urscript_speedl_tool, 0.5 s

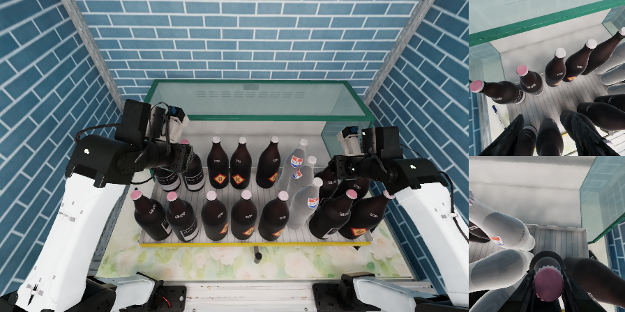R 335 499 391, -6 75 66, 100 -1 10, 32. L -140 415 360, 23 72 66, 94 0 -33, 60. Camera 798, 1 76 65, 100 -1 0

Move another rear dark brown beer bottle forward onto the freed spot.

speedl(in_tool([-0.014, 0.000, -0.011, 0.00, 0.01, 0.00]), a=5) # right
rq_move(255) # right
speedl(in_tool([0.000, 0.000, 0.000, 0.00, 0.00, 0.00]), a=5) # left
rq_move(90) # left
